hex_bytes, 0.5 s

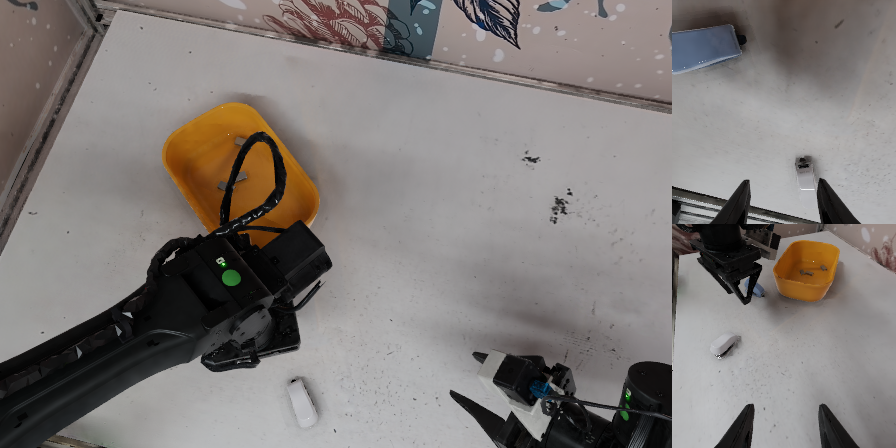R 153 596 45, -70 51 50, 58 0 81, 48. L -92 675 99, 2 100 -5, 98 -1 21, 49. Camera 760, 0 93 36, 100 0 0

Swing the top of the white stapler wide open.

8028087FE8018048038066C38BB8E17925C97367F1
